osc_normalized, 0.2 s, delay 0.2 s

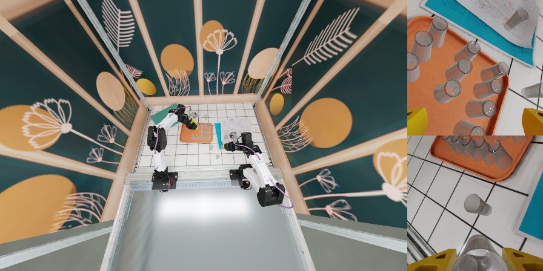R 192 -176 150, 40 70 -60, 47 -72 -52, 31. L 390 50 142, -3 -77 -63, -84 -33 44, 69. Camera -167 -11 946, 49 0 -87, -3 -100 -2

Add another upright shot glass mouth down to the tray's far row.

[0.066, 0.086, 0.075, 0.188, 0.000, 0.005, 0.62, -0.123, -0.009, 0.070, -0.189, 0.080, 0.086, -0.50]
